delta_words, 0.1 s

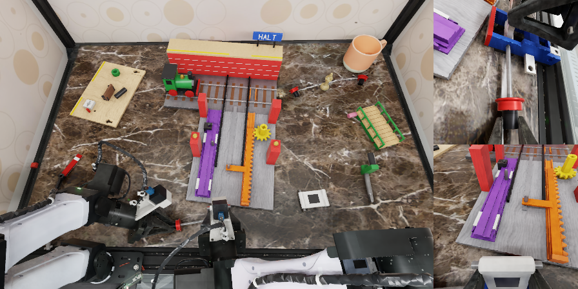R -11 642 122, -9 52 85, 100 2 9, 43. L -143 680 101, 80 59 -13, 15 -41 -90, 15. Camera 702, -2 90 44, 100 3 0

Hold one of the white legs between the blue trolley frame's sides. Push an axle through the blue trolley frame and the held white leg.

R left 2 up 1 away 1 ccw 1 close 43 L right 10 away 3 tipaway 0 close 15
